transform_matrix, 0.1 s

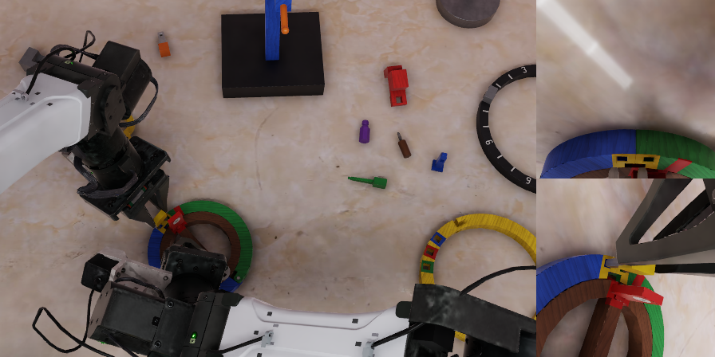R 214 101 69, 72 16 -68, 69 -29 67, 24. L 278 149 50, -22 -27 -94, 80 -59 -2, 19. Camera -6 -1 845, 39 0 -92, 0 -100 0
right matrix: 0.087 0.688 0.721 0.214 0.945 -0.286 0.158 0.101 0.315 0.667 -0.675 0.069; gripper: 0.024
left matrix: 0.552 0.804 -0.222 0.278 0.759 -0.594 -0.266 0.149 -0.346 -0.022 -0.938 0.050; gripper: 0.019

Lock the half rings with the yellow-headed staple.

right matrix: 0.088 0.686 0.722 0.214 0.945 -0.288 0.158 0.101 0.316 0.668 -0.674 0.069; gripper: 0.023
left matrix: 0.557 0.803 -0.210 0.281 0.757 -0.596 -0.269 0.147 -0.341 -0.009 -0.940 0.047; gripper: 0.005
